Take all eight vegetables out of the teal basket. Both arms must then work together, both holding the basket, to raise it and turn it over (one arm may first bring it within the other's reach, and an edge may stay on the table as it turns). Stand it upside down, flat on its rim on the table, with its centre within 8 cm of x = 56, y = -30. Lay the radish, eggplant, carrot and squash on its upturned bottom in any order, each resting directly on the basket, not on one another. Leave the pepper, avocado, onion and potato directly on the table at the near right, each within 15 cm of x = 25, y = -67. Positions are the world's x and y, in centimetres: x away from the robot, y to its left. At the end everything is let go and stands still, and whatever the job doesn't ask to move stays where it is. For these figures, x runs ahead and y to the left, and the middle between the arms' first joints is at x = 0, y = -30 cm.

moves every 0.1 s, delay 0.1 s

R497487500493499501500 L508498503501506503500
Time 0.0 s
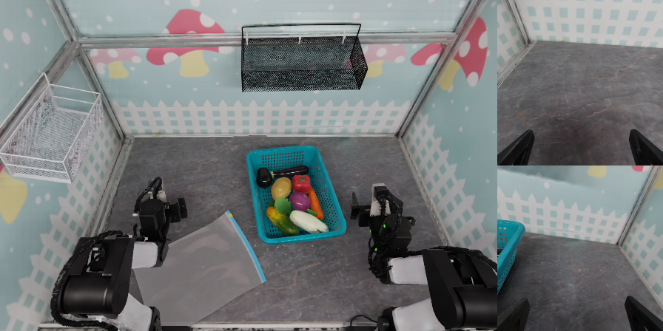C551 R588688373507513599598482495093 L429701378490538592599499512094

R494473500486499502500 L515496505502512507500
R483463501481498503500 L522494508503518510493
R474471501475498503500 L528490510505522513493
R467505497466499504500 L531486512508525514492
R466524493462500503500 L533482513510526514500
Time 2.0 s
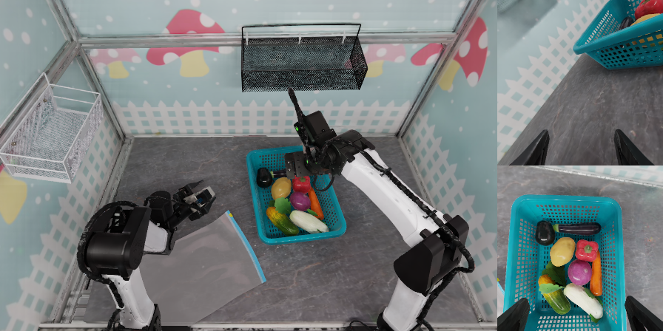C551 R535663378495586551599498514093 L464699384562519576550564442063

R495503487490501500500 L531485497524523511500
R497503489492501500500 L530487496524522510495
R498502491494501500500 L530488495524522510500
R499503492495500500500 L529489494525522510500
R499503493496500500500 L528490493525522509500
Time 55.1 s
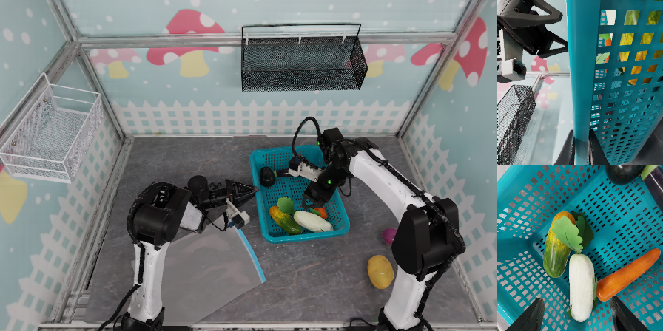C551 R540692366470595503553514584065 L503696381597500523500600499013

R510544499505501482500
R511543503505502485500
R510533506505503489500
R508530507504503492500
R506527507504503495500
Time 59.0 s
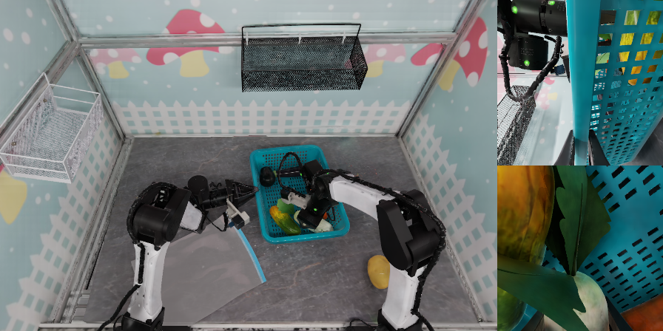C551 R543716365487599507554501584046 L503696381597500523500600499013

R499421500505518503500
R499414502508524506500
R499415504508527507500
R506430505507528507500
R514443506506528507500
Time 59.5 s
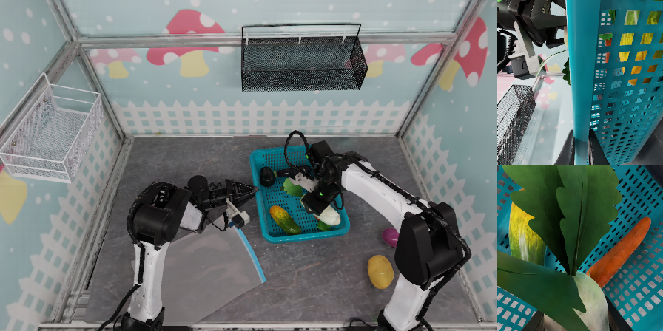C551 R545691367490598517574495568046 L503696381597500523500600499013

R525459509506527507500
R533467514508527507500
R537476519510525507500
R536483520510522507500
R534489522511519507500
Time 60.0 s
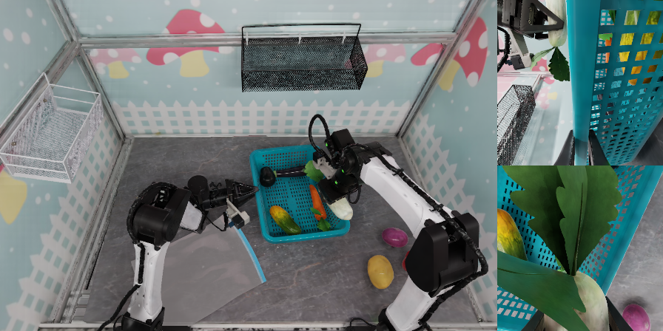C551 R560685369496597523592495540046 L503696381597500523500600499013

R533491525512518507500
R533490527513517507500
R533488529514517507500
R533486531515516507500
R533487531515516506500
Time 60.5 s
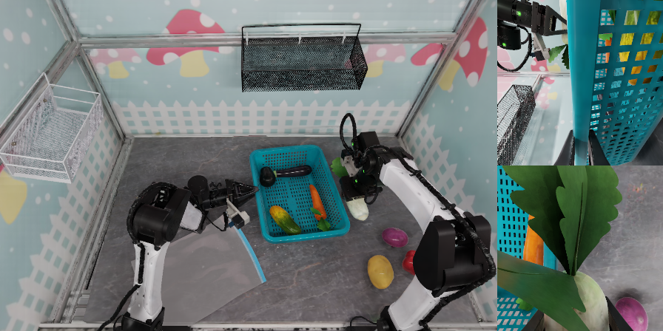C551 R577690374500596527599495516046 L503696381597500523500600499013

R533488531515515506500
R533490531514514506500
R534492531510509505500
R534495532507504504500
R533496533504500504500
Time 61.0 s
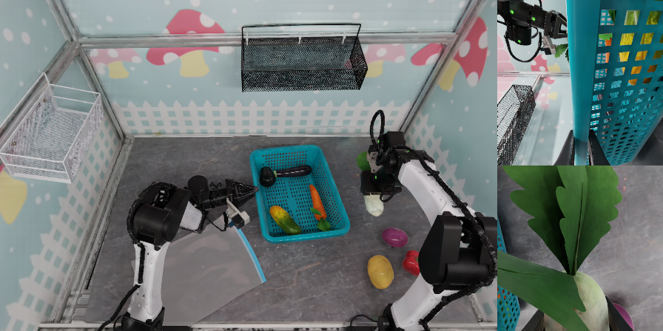C551 R594693379505595531600496496046 L503696381597500523500600499013

R532492535505496504500
R532490533505495504500
R532492530503494504500
R532494527502493504500
R532495526501493504500
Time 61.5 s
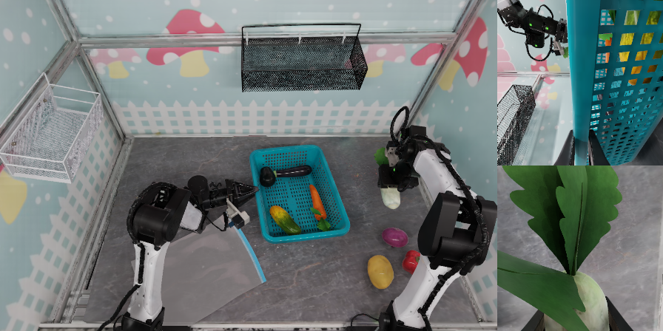C551 R611696387505596527600497494046 L503696381597500523500600499013

R532495525501493504500
R532495524501494504500
R532498523501494504500
R531501521500494504500
R524511518499494504500
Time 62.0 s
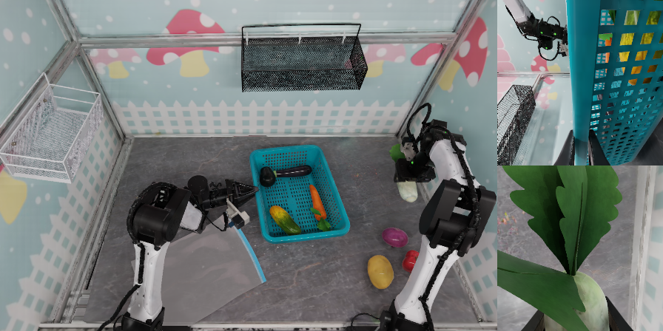C551 R627700394504597522600497495046 L503696381597500523500600499013

R516520515499494504500
R505514510500494504500
R499513510502495503500
R498509512504496503500
R499510513505497502500
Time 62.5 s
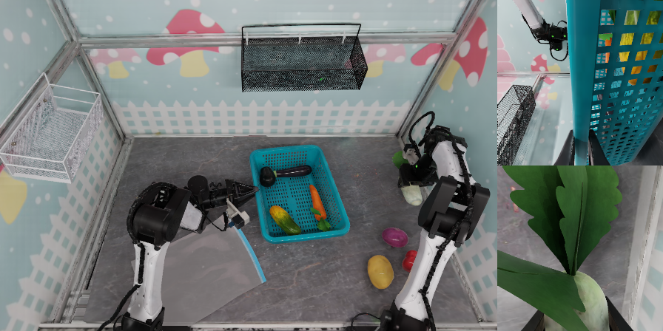C551 R632710395502599515600499498046 L503696381597500523500600499013

R498509513504497502500
R498511512504497502500
R498509513505497502500
R499507513505497502500
R499506513505497502500
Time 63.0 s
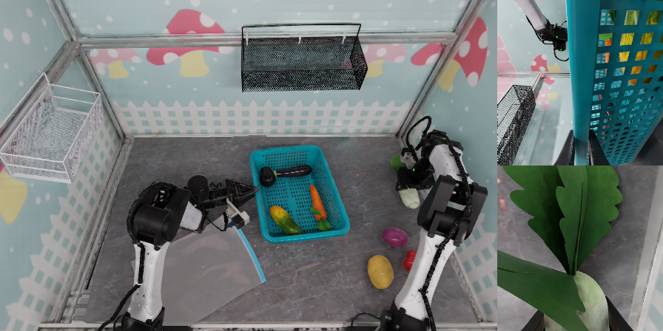C551 R632715395501599514600499499046 L503696381597500523500600499013

R499505513505497502500
R498505512505497502500
R498505512505498502500
R498505512505498502500
R498503512505498502526
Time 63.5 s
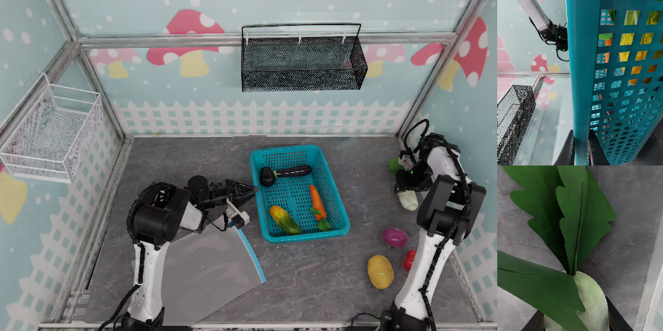C551 R632719395501599513600499499046 L503696381597500523500600499013

R498500512505498502526
R498499512505498502517
R498498511505498502500
R498498511505498502500
R497498511505498502500
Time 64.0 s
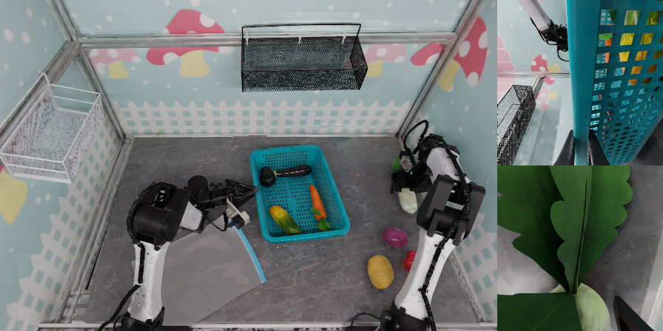C551 R632719395501599514600499499070 L503696381597500523500600499013

R497498510504498502500
R497498508503498502500
R498497506503499501500
R499495505
R500495504
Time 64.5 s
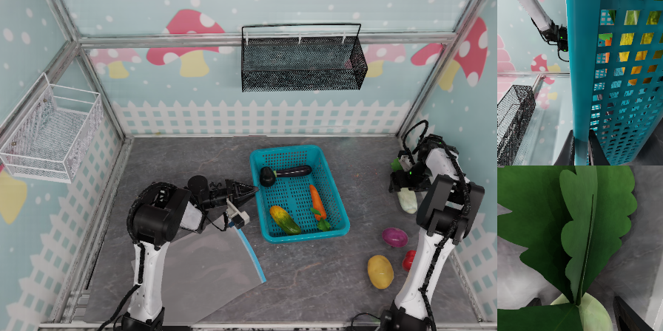C551 R632720397499599517600501501070 L503696381597500523500600499013

R500495502
R501496500
R501496500
R501496500
R500496500
R500496500
R500496500
R501496500
R501497500
R501497500
R500497500
R500477500
R500458500501500500500
R501437500503499500500
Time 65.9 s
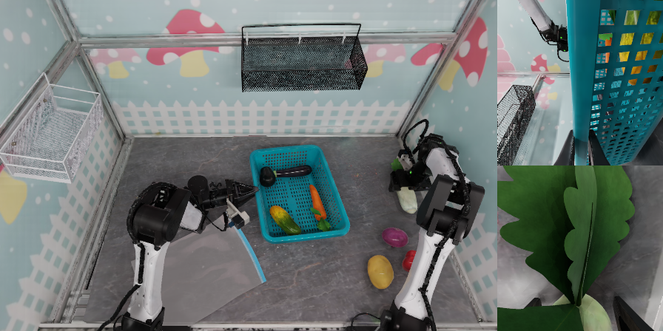C551 R632717398499598518600501501070 L503696381597500523500600499013

R500426498504499500500
R490429491503498501500
R483436486502498503500
R472456480500498504500
R465469480501499504500
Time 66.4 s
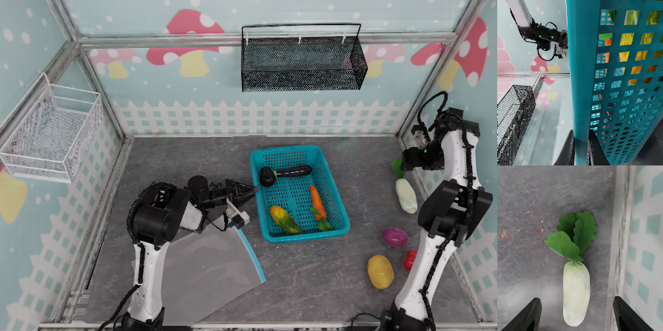C551 R631689399502596528600498502070 L503696381597500523500600499013

R457485481501499503500
R453493486502499503500
R456498493504500502500
R460501496506502501500
R461502496506503501500
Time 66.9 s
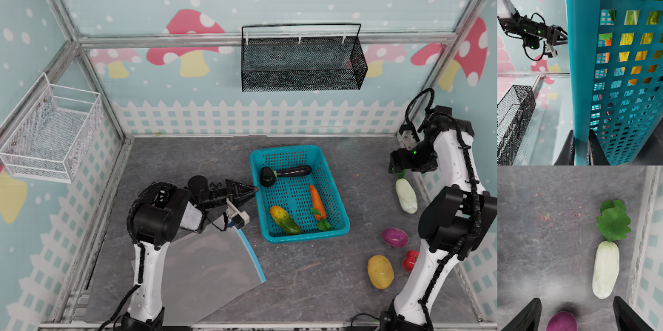C551 R613684390498596528600500507070 L503696381597500523500600499013

R461501496507503501500
R462499498507503500500
R463500497507504500500
R464500496506504499500
R465501495506505499500
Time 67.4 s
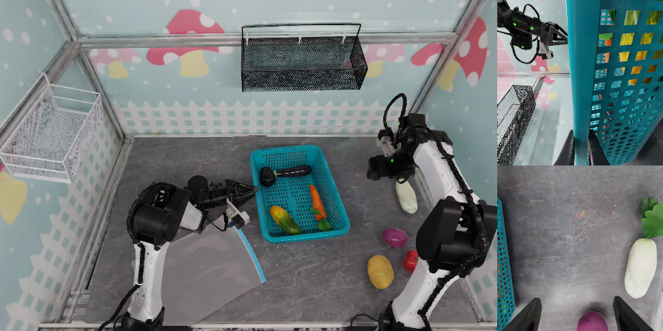C551 R594684386496594533600502509070 L503696381597500523500600499013

R465501495506505499500
R465502495506505499500
R465502496504501500500
R465502496503498500500
R465503495501494501500
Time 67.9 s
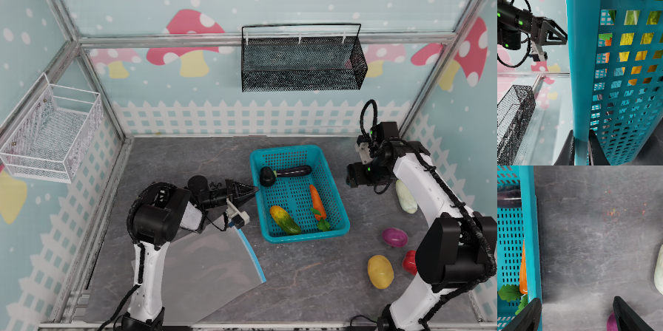C551 R577684381494593537599501512070 L503696381597500523500600499013

R463504492499491501500
R462504491498488501500
R460504489497487502500
R458504487496486503500
R457505486496484503500
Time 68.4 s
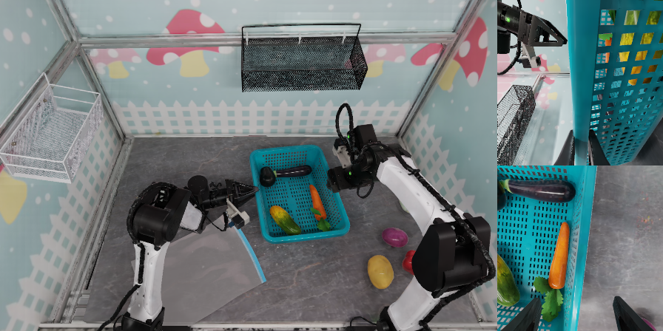C551 R562684378487593535596503528070 L503696381597500523500600499013

R457504486495484502500
R457504487495483502500
R456504488495483502500
R456507489495483502500
R470511492494488501500
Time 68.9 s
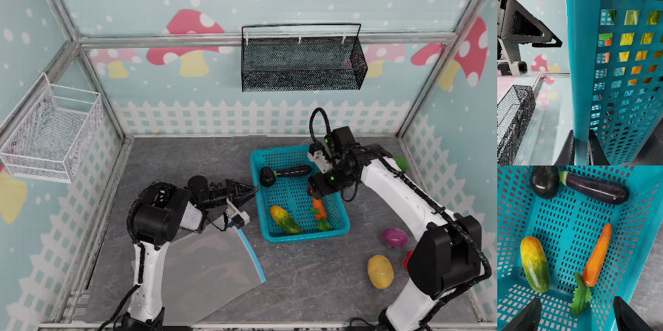C551 R544682372477593529587507548070 L503696381597500523500600499013

R473511493494489501500
R475510494495490501500
R474509495495490501500
R478510495495492501500
R481512496495493500500
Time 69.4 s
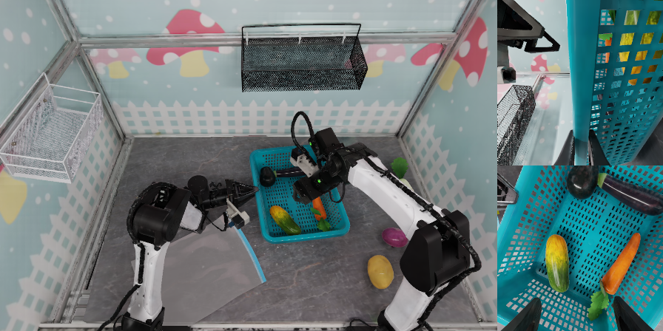C551 R535683369472593523581510558070 L503696381597500523500600499013

R485513497495493500500
R485513497496493500500
R486513497496493500500
R487512498496494500500
R486513498496494500500
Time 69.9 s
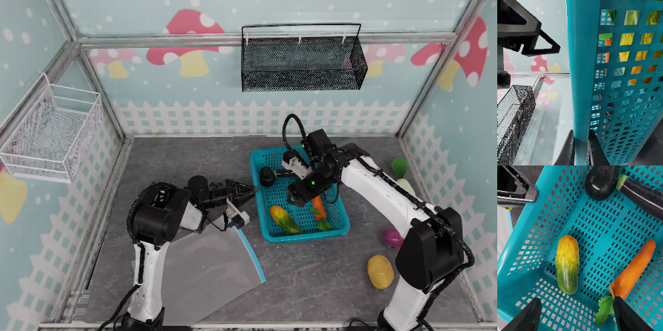C551 R531684367470593520576511563070 L503696381597500523500600499013

R486513498496495500500
R488512498496495500500
R491511500496496500500
R494510501497497500500
R495510501497498500500
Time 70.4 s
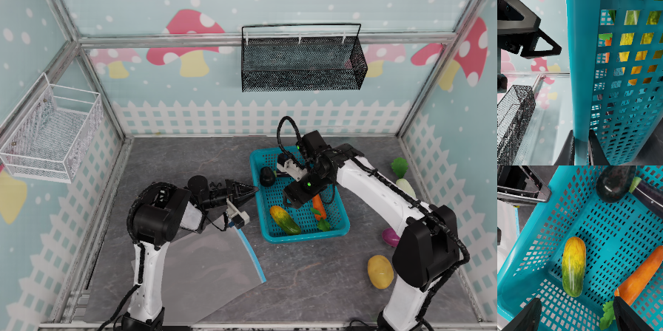C551 R528685367469593517574512566070 L503696381597500523500600499013

R496510501497499500500
R496510501497499500500
R496509501497499499500
R497505501
hold
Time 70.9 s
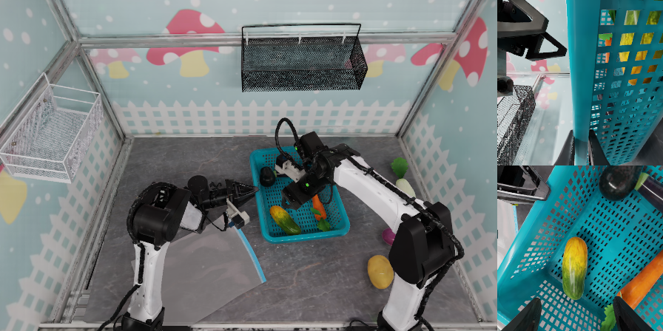C551 R527687367469594515573514567070 L503696381597500523500600499013

hold
hold
hold
hold
hold
